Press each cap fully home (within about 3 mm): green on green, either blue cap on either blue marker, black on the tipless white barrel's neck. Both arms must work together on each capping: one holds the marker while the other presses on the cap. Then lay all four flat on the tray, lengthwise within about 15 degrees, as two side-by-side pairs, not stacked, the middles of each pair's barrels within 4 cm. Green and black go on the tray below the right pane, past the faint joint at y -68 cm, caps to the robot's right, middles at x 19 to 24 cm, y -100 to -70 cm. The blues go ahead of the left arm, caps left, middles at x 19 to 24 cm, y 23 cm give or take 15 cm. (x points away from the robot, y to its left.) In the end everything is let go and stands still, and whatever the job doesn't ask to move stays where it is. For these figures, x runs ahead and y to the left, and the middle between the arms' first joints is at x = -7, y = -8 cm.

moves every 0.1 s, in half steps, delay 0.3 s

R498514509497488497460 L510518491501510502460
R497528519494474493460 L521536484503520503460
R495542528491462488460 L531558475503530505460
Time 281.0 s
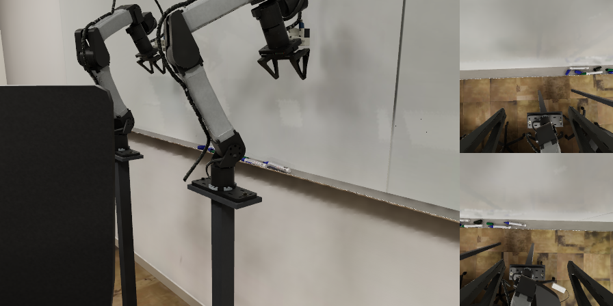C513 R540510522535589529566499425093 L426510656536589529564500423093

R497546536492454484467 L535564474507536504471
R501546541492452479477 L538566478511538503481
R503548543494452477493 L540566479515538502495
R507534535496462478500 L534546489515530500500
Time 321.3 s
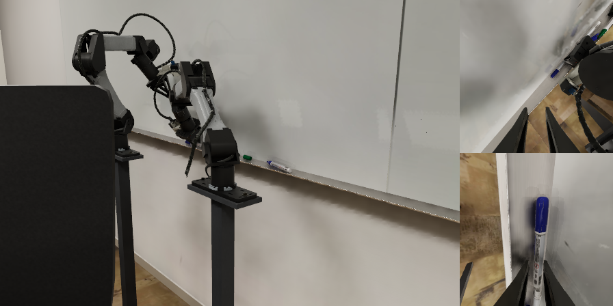C513 R465581645530581550560443557023 L436532663555580526491537407028

R537442428495494514500 L532548498522520513500
R529454447499494513500 L524536504520516511500
R527458454502494514490 L525536502519518509500
R526460450504492515490 L528538497520522511500
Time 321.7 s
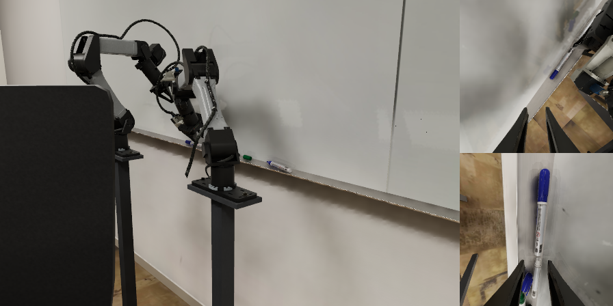C513 R470575633528584546560447560036 L441538660553581527480543412028

R528464443502492514494 L528544490518524512500
R537458443506494515500 L528546488518524512500
R538454447510494516500 L528546488517524510500
R540460440510494516500 L531548486517524510500
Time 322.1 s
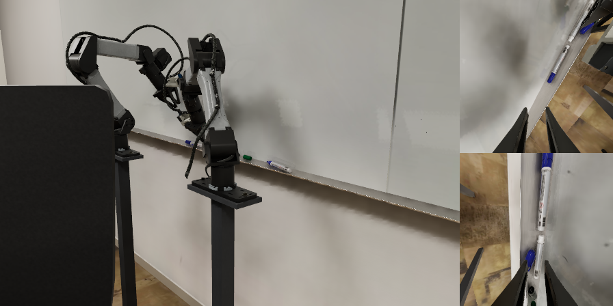C513 R475573625525587543562451562026 L444542658553581526469546417028

R542462439510494516500 L533546483517524510500
R543464443514494515500 L533544483519524509500
R542468441514494513500 L533542483519522508500
R527472460513492511500 L523532494516516504500
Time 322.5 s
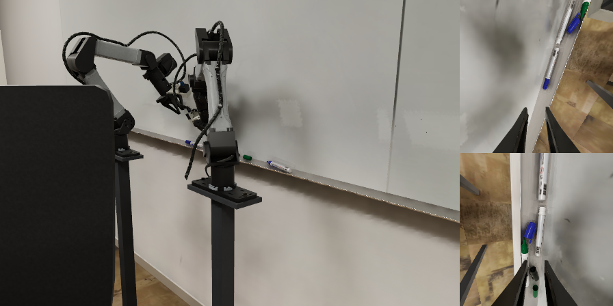C513 R485569612521588543565455561026 L449549652552583521453549426028

R525474462515492509500 L525532493514514505500
R528476457517494508500 L528532488516516504500
R540480442519496508500 L534538479516520504500
R529476461517496508500 L522532488513514503500
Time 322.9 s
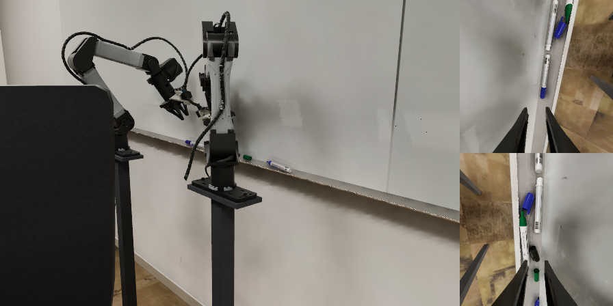C513 R494567602518587546568456558026 L453553647552583519443550435028

R528476464520494505500 L524530489513512503500
R529480461522494505500 L527528487513512503500
R535488445519494503500 L533534477513516503500
R543484443523498500500 L533538475513514503500
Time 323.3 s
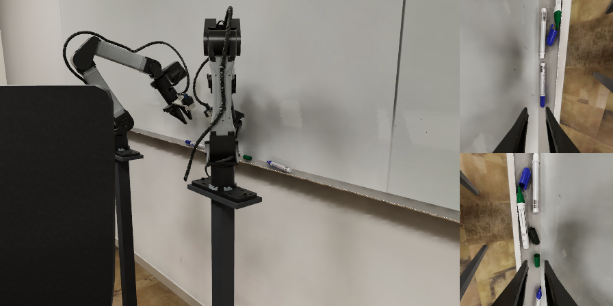C513 R501567593517585550570454555026 L457557643552584517436552443028

R540484448525496500500 L534536472515514500500
R531488454522496498500 L531530477514510498500
R534490456522496496500 L533528477512508499500
R533494454521496492500 L535528476512508499500
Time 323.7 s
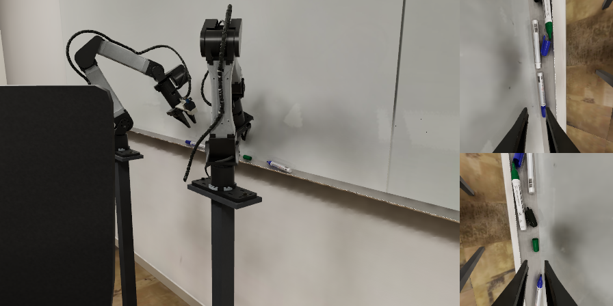C513 R508567585518582554571451550026 L461560638552584515430552451028

R526494464517496493500 L530526482510504499500
R528496464514496492500 L530526480510504499500
R532498465514498490500 L533526477510502497500
R540506454506502490500 L538530473508502500500
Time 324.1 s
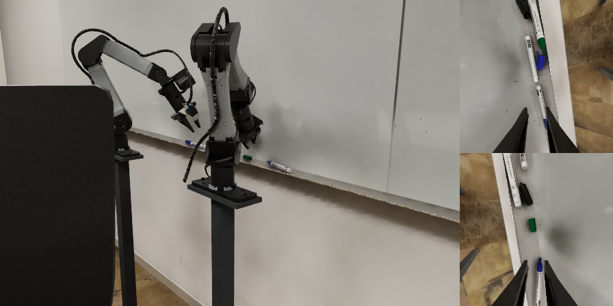C513 R517568573523577560572445543026 L466564631553584513424553462028

R534508458501502489500 L538528478509500502500
R521502476500498492500 L531516492506498500500
R515506477495496495500 L534506497507496496500
R513508480491496498500 L535502499507494496500
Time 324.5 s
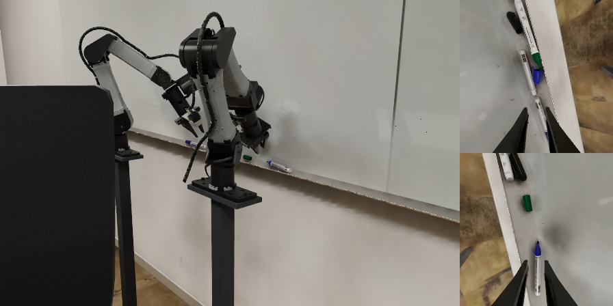C513 R524570566530574560571441537026 L470568625551585512421552467028

R513510480488498501500 L532506498506496498500
R506510484488498503500 L527508499506496498500
R503504489490496503500 L522506507506494498500
R506498492492498500500 L519506508506494498500
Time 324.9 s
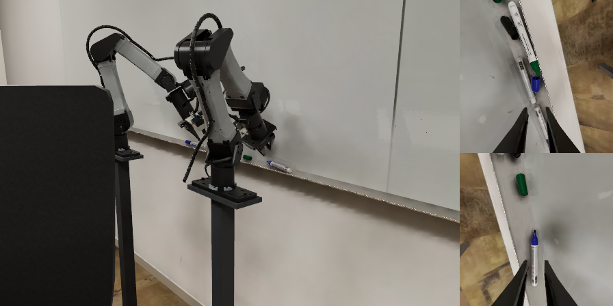C513 R529571562534575556571440537026 L473570623549586512419550469028

R508498492492498500500 L519508509506494498500
R508500492492500500500 L517510508506494500500
R510502489492500500500 L517510508506494500500
R506500492494500500500 L517506508506494498500
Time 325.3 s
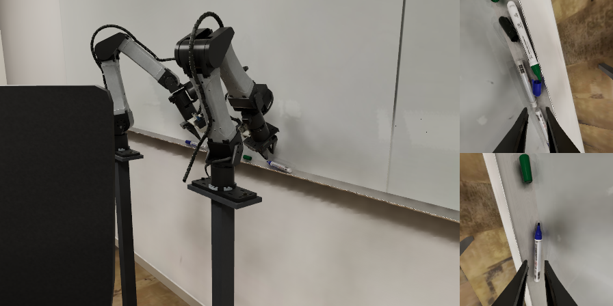C513 R530573559534579551572443540026 L475571623547587513418549469028

R505496497 L512504507506494498500
R500492500 L510502508505496497500
R501490502 L510504506505496497500
R499490502 L510504506505496497500
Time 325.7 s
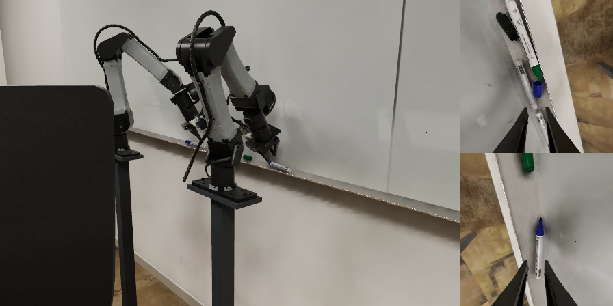C513 R532575557535581547572445542026 L476572623546588514418548468028

R499490502 L508504506
R499492502 L505502505
R499494502 L503500503
R499494502
